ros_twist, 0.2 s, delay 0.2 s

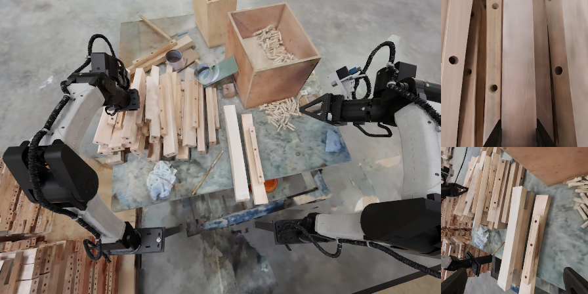R 334 -276 267, 37 69 -61, 21 -71 -67, 94. L 474 307 125, 37 1 -93, 6 -100 1, 28. Camera 57 12 735, 36 -4 -93, -5 -100 2

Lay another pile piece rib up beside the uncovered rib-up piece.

right_twist: {linear: {x: 0.006, y: 0.101, z: 0.021}, angular: {x: 0.03, y: 0.07, z: -0.06}}
right_gripper: {position: 0.094}
left_twist: {linear: {x: -0.022, y: 0.001, z: 0.104}, angular: {x: -0.01, y: -0.01, z: 0.01}}
left_gripper: {position: 0.000}
